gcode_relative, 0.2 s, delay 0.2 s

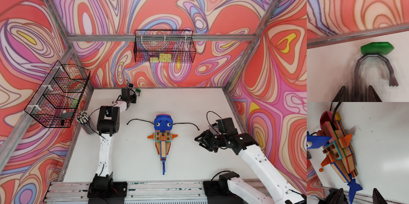R 200 -182 156, 32 52 -79, -42 -67 -61, 40. L 653 223 16, 80 -17 -58, -20 -98 0, 31. Camera -116 69 891, 63 -1 -78, -1 -100 0

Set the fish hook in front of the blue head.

T1 G91 G1 X0.0 Y0.0 Z0.0 A0.0 B0.0 C0.0 S39.3
T2 G91 G1 X1.0 Y-0.1 Z2.0 A0.0 B-0.2 C0.0 S20.6
